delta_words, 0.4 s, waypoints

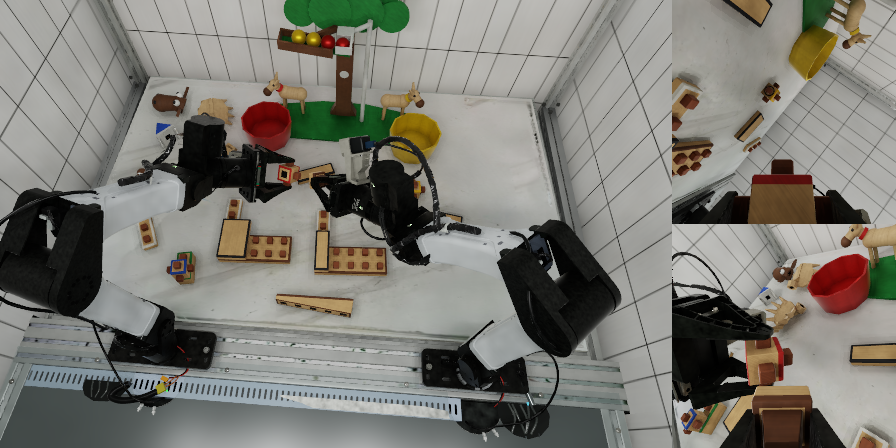R -24 669 460, -74 29 60, 65 54 53, 30. L -95 685 491, 84 44 32, 16 -76 63, 53. Camera 847, 1 88 48, 100 -1 0

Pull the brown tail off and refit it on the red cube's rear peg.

R left 5 up 11 away 1 tipaway 1 ccw 1 tipleft 1 close 30 L up 2 away 4 ccw 1 close 41
